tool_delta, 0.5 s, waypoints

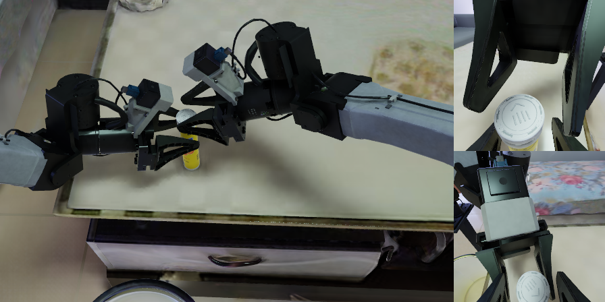R -63 569 463, -94 34 6, 6 0 100, 54. L -62 615 459, 96 20 20, 20 1 -98, 52. Camera 718, 0 82 57, 100 0 0

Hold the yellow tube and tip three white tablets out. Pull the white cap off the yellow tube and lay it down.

R495503500498498503499 L496497500502499496499
